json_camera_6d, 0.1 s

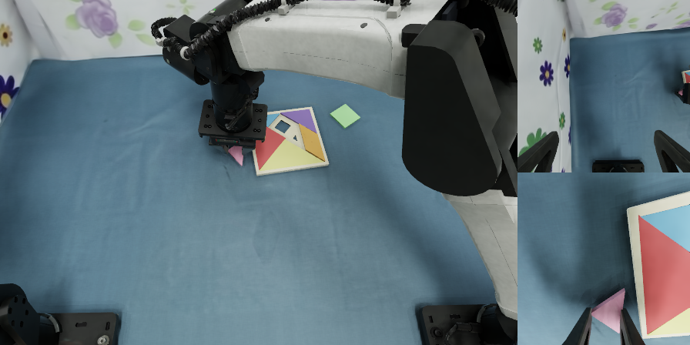R -42 -44 565, -4 46 89, 100 8 0, 27. L -331 -161 283, -3 2 100, 100 1 3, 94. Camera 497, 3 -47 -88
{"right": {"position": [-0.042, -0.044, 0.565], "rotation": [0.075, -0.885, 0.460, 0.997, 0.083, -0.004], "gripper": 0.027}, "left": {"position": [-0.331, -0.161, 0.283], "rotation": [0.013, -1.000, 0.018, 1.000, 0.014, 0.026], "gripper": 0.094}}

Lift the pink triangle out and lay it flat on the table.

{"right": {"position": [-0.052, -0.059, 0.527], "rotation": [0.176, -0.885, 0.431, 0.979, 0.203, 0.018], "gripper": 0.024}, "left": {"position": [-0.331, -0.161, 0.283], "rotation": [0.014, -1.000, 0.018, 1.000, 0.015, 0.026], "gripper": 0.094}}
